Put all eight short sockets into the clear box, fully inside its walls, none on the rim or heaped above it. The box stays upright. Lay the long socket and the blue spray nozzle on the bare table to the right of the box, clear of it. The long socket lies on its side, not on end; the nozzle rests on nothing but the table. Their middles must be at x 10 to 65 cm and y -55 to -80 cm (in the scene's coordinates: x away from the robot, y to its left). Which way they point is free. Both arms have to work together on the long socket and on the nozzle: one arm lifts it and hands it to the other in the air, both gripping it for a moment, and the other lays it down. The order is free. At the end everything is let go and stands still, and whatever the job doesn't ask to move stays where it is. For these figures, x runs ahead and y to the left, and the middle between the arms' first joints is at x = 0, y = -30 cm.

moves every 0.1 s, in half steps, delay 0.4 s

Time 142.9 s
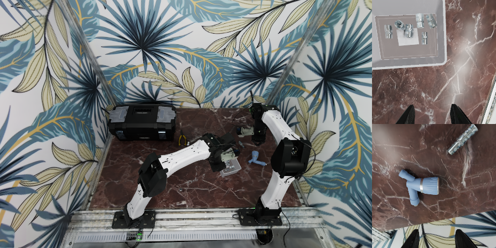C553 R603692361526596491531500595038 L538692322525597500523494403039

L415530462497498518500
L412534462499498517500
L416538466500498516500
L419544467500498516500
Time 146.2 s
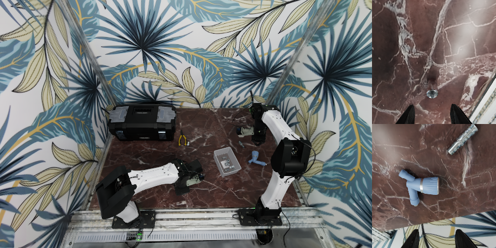C553 R603692361526596491531500595038 L494712302500600499527499404039

L504534505
L505534503
L507532502
L505530503
L505528503
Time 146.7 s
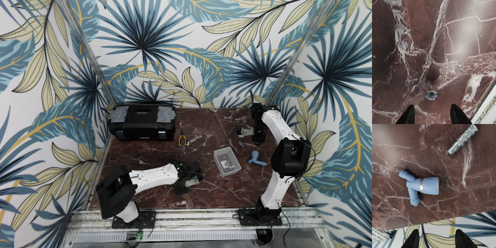C553 R603692361526596491531500595038 L493714302499600499527499404039

L504528502
L503530500
L503524500
L503520500
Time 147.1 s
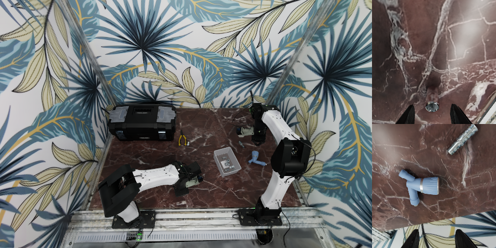C553 R603692361526596491531500595038 L493718302500600499528499404039

L503514500
L502512499
L500512500498500504493
L499512498498500504493
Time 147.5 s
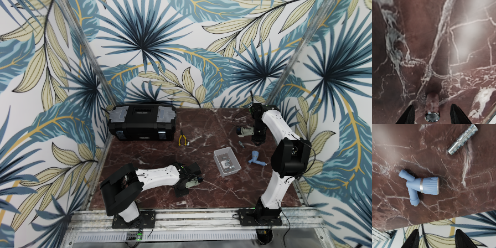C553 R603692361526596491531500595038 L493720302500600499528499404039

L500510500500500503486
L503504500500500500486
L503502500500500500486
L502502499500500500487
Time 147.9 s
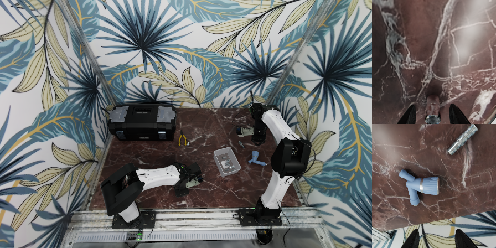C553 R603692361526596491531500595038 L493721302499600499528499404035

L500500500500500500489
L500500500500500500491
L500500500500500500495
L500500500500500500495
